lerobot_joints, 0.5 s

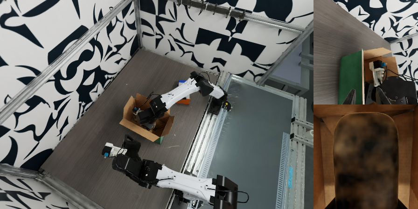R joints 51 135 114 -57 16 52, 351 61 47, 33 -1 -95, -5 -100 0, 62. L joints 9 68 50 -17 44 -31, 350 243 233, 69 -59 -42, -7 -63 77, 29. Camera 127 384 944, 22 -45 -87, -90 -44 0
{"right_j1.pos": 51.3, "right_j2.pos": 134.8, "right_j3.pos": 113.7, "right_j4.pos": -57.3, "right_j5.pos": 15.7, "right_j6.pos": 52.4, "right_grip.pos": 67, "left_j1.pos": 8.7, "left_j2.pos": 68.4, "left_j3.pos": 50.4, "left_j4.pos": -17.2, "left_j5.pos": 43.8, "left_j6.pos": -31.5, "left_grip.pos": 31}

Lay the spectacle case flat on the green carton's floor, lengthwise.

{"right_j1.pos": 51.3, "right_j2.pos": 135.5, "right_j3.pos": 110.8, "right_j4.pos": -54.0, "right_j5.pos": 15.5, "right_j6.pos": 52.3, "right_grip.pos": 51, "left_j1.pos": 8.7, "left_j2.pos": 68.4, "left_j3.pos": 50.4, "left_j4.pos": -17.2, "left_j5.pos": 43.8, "left_j6.pos": -31.5, "left_grip.pos": 32}
